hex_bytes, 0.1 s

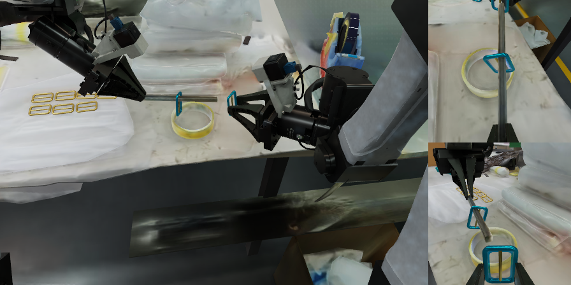R 54 396 431, -84 17 52, 52 -3 85, 28. L -129 403 465, 78 60 -15, -17 -1 -98, 7. Camera 484, 2 75 66, 100 -3 0

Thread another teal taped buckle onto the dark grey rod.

800800800800800800FF6800800800800800800FFF
